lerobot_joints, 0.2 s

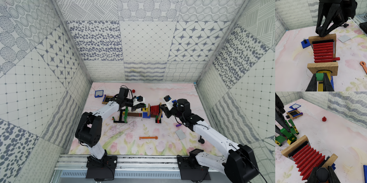R joints 22 69 43 -6 -16 -10, 328 -113 197, 64 58 -51, 67 -74 0, 17. L joints -22 98 67 -13 57 52, 338 21 193, 4 -93 -37, -99 3 -17, 11. Camera -95 65 906, 62 1 -78, 1 -100 0
{"right_j1.pos": 22.2, "right_j2.pos": 68.8, "right_j3.pos": 43.2, "right_j4.pos": -6.0, "right_j5.pos": -15.9, "right_j6.pos": -10.2, "right_grip.pos": 19, "left_j1.pos": -21.7, "left_j2.pos": 98.0, "left_j3.pos": 66.6, "left_j4.pos": -12.9, "left_j5.pos": 56.7, "left_j6.pos": 51.5, "left_grip.pos": 13}

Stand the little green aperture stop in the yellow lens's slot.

{"right_j1.pos": 22.2, "right_j2.pos": 68.8, "right_j3.pos": 43.2, "right_j4.pos": -6.0, "right_j5.pos": -15.9, "right_j6.pos": -10.2, "right_grip.pos": 0, "left_j1.pos": -21.5, "left_j2.pos": 97.9, "left_j3.pos": 65.7, "left_j4.pos": -13.8, "left_j5.pos": 56.4, "left_j6.pos": 52.5, "left_grip.pos": 0}
